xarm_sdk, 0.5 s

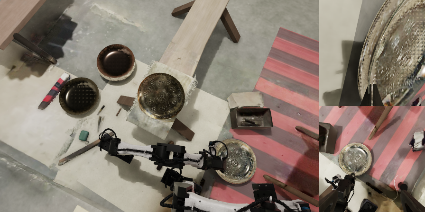R 116 -456 472, 28 -40 -87, -83 -56 -1, 94. L 207 -344 49, 27 -47 -84, 31 -79 54, 3. Camera 67 -32 1218, 24 13 -96, 47 -88 0
right.set_servo_cartesian([115.6, -455.7, 471.8, -179.7, -29.4, -56.1])
right.set_gripper_position(850)
left.set_servo_cartesian([207.4, -344.1, 48.8, 147.6, -3.9, 23.8])
left.set_gripper_position(23)

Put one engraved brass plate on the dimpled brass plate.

right.set_servo_cartesian([115.6, -455.7, 471.7, -179.6, -29.4, -56.2])
left.set_servo_cartesian([200.5, -328.4, 24.6, 151.2, -4.6, 24.0])
left.set_gripper_position(0)
